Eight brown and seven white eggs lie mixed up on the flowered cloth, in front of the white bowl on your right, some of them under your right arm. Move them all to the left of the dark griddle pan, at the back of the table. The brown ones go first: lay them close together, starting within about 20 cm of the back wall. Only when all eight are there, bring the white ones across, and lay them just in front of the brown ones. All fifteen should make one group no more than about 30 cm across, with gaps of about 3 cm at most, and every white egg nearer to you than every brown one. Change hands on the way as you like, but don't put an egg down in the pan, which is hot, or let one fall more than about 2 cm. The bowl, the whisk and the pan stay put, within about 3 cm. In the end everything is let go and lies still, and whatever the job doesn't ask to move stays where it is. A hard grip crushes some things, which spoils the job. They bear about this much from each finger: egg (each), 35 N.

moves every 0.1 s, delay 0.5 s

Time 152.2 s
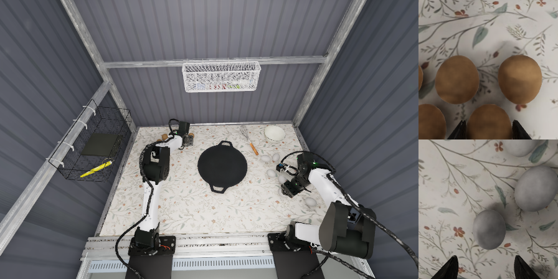C550 R591703339497599516584494554054 L464711433497580560600503502045

R500507502502499499500 L500496493
R500514504504499499500 L500490488
R501520507507498498500 L500481482
R502520512509498498500 L500467479
R501519515507498498500 L501454478503502499500
R501519517504497499500 L501452476503503499500
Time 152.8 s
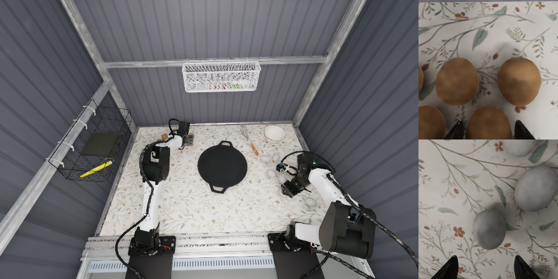C550 R591703339497599516584494554054 L464711434497579561600503502050

R501516516501498500500 L501460472503504500500
R500513512499497500500 L501469468501505500500
R499506510 L501478465501505500500
R499501509502498499500 L502480467502506500500
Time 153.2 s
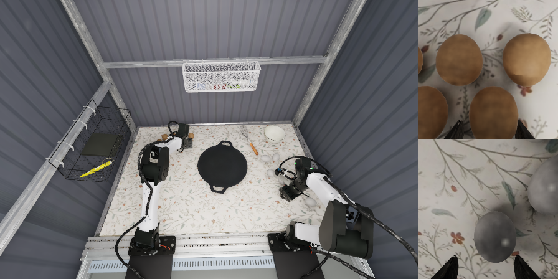C550 R591711338497599516584494554054 L463711428496581558600503502050

R499498509503498499500 L502481468503506500505
R500497508503498499500 L503480471504507500505
R500498507503498499495 L504481482505506500500
R500498507502498499495 L506482493505505500500
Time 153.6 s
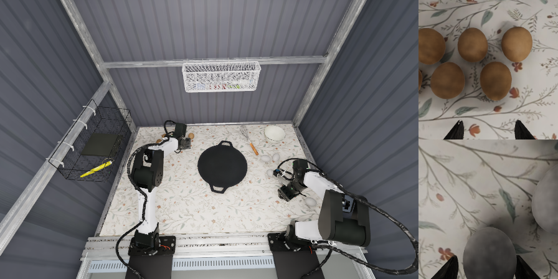C550 R591716339497599514584495554054 L462703420498581558600502501050

R500498506502498499494 L506484501505504500500
R501498505502499500494 L506486501504503500500
R501498504501499500494 L505487500504503500500
R501498504501500500494 L505487499503503500500
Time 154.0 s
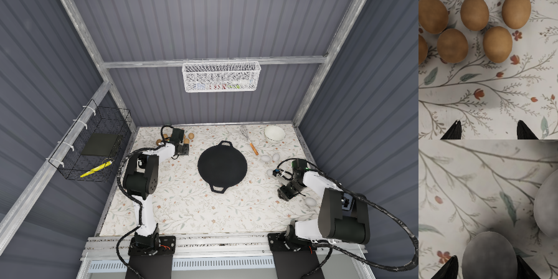C550 R591717340497599514584495555053 L460702408500583556600502498054

R501498503501500500494 L504488499503502500500
R501498503501500500495 L503490500
R501498502501500500495 L501495500
R500487502501501500507 L499500489500501500500
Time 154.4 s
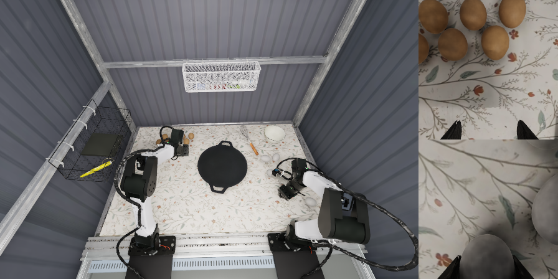C550 R591717341497599515583494556045 L461701407501582558600502496054

R500477501 L497502478499502500500
R498465499500504501500 L496501469500503500500
R494459495499507501500 L497497470501504500500
R482465489496511502500 L498496472502504500500
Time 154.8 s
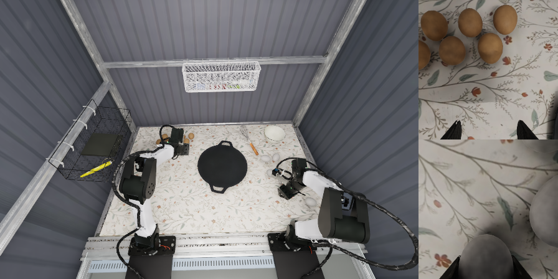C550 R591717341497599515582494556044 L462697407502580560600502494054

R471474484494514503500 L499497473502504500500
R463487481494516503500 L499499472501504500500
R461494481494519503500 L499500472500504500500
R461499485496521502500 L499500476500503499500
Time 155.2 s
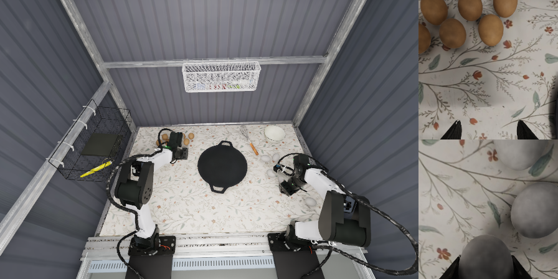C550 R591709344498598519583491555044 L461699399502581559600503492054

R462502486496523502500 L499501478500503500500
R463504488497524502500 L500501487
R464505489498525502500 L501502494
R464505491498525501500 L501503500
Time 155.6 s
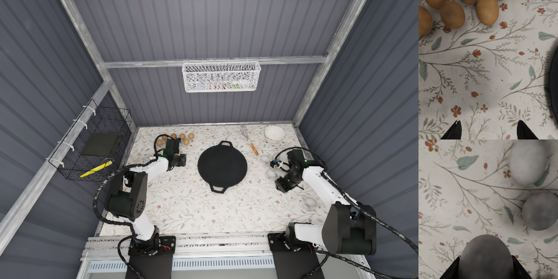C550 R584701344497598519586493551044 L460697390504580560599503489054

R464506494499525501500 L501504500
R464506496499525501500 L501504500
R462502500501525502500 L501504500
R460499503503525502500 L500504500
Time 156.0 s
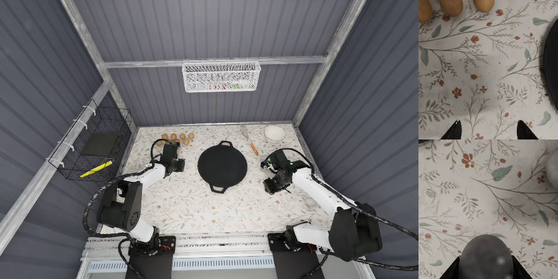C550 R567700340498599516592496539044 L459696382506579560599503486054

R459499503503524502500 L500504500
R460500502503524502500 L500504500
R461501501503524502500 L500504500
R461501501503524502500 L500504500
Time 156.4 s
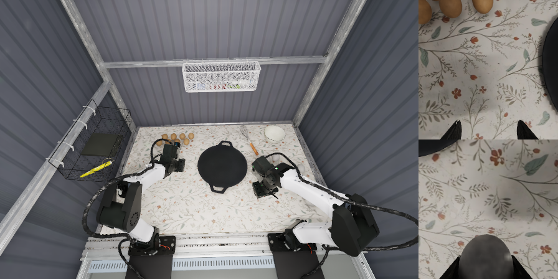C550 R555703337500599512597497525044 L460696382507579561599503485054

R460501501503523502500 L499504500
R460500501503523501500 L500503500
R460500501503522501500
R461501500503522501500
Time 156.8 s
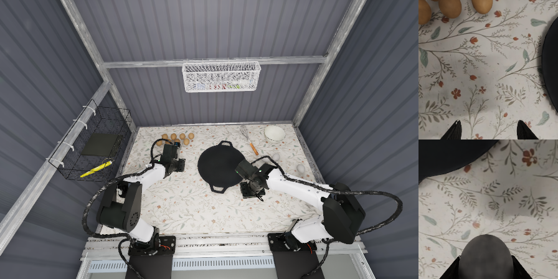C550 R541703336502599512600497509044 L460696382507579561599503485054

R464502499503522500500
R466502497502522499500
R466502497502522499500
R467503497501521497500
